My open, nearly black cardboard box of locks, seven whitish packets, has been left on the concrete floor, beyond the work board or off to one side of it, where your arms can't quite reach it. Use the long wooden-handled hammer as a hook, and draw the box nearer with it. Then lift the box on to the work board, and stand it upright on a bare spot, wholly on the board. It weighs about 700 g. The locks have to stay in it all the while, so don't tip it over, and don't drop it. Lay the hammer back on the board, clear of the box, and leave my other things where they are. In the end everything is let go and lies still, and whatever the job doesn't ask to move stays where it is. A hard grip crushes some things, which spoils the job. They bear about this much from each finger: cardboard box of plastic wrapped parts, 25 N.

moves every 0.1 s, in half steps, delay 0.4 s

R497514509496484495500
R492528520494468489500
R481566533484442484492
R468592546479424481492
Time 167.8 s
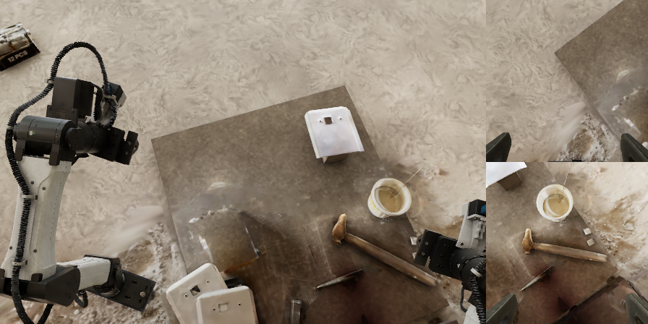C567 R609687288516587546596498471094 L436689345514589543595500469094

R461614555474410479489
R460626559472402479493
R460630559471400480490
R459632557471400480493
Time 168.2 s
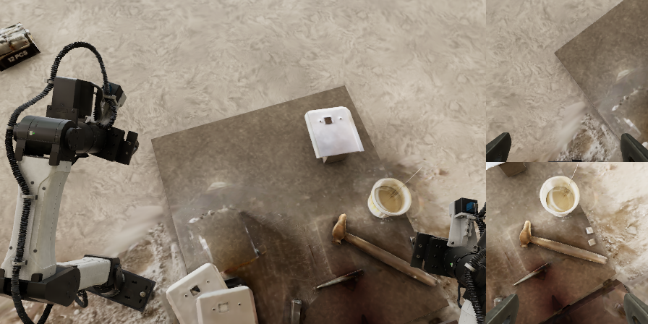C567 R606696290511591541599492491087 L436689345514589543595500469094

R460628553471404480490
R462624546471408482494
R468610538474420485493
R472600530475430487495
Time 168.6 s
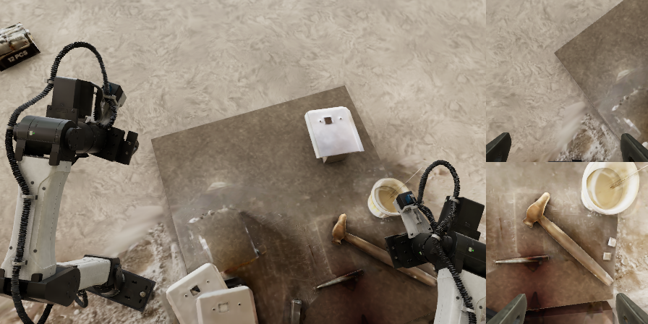C567 R598718298499597525591490540074 L436689345514589543595500469094

R475582521478444490495
R477570514479454492500
R482552504484468495500
R487536500487478498500
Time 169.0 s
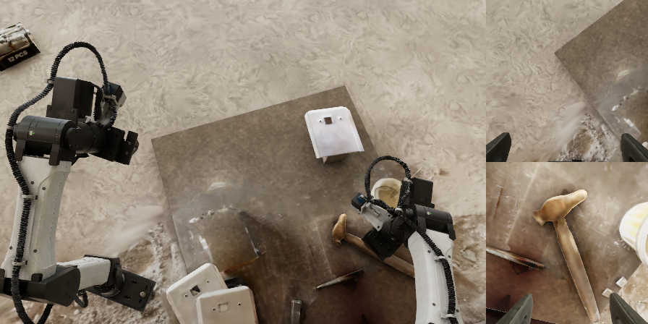C567 R592736304498600510566494575064 L436689345514589543595500469094

R492520496491486499500
R496512493492490501500
R498508492494494500500
R498508492494494500500
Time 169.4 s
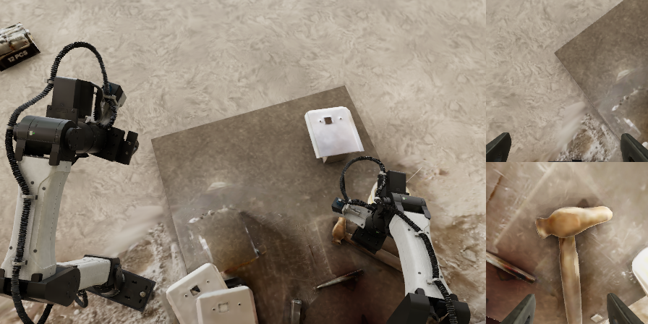C567 R588746307500600502550498586062 L436689345514589543595500469094

R498508492494496500500
R497508490494496500500
R495506491494496500500
R495504491494498500500
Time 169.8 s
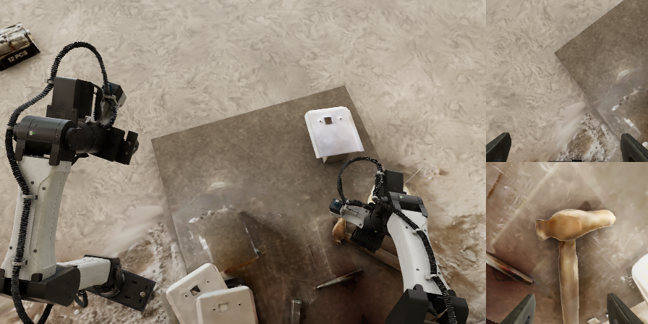C567 R588746308500600502549498587062 L436689345514589543595500469094

R498502492
R499500492
R499498492
R500496494
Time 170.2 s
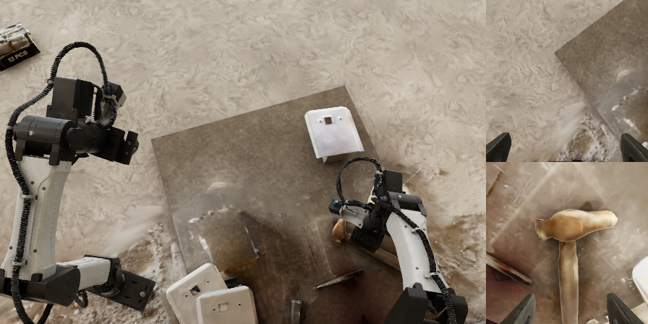C567 R588747307500600501547499588062 L436689345514589543595500469094

R501496496
hold
hold
R501496502
